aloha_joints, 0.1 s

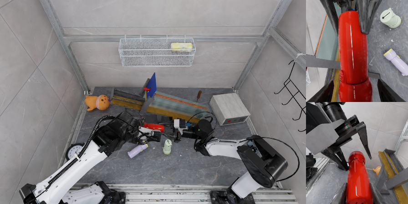R joints 36 93 37 69 -50 -4, 248 34 262, 7 99 14, 97 -10 23, 36. L joints -42 64 67 -50 -10 68, 252 120 270, 62 -34 -71, -72 14 -68, 72. Camera -114 72 896, 63 0 -77, -1 -100 0
[-0.737, 1.111, 1.176, -0.877, -0.182, 1.183, 0.77, 0.630, 1.622, 0.638, 1.209, -0.867, -0.072, 0.38]

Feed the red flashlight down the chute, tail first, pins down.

[-0.733, 1.099, 1.179, -0.873, -0.178, 1.174, 0.34, 0.629, 1.620, 0.641, 1.224, -0.856, -0.057, 0.00]
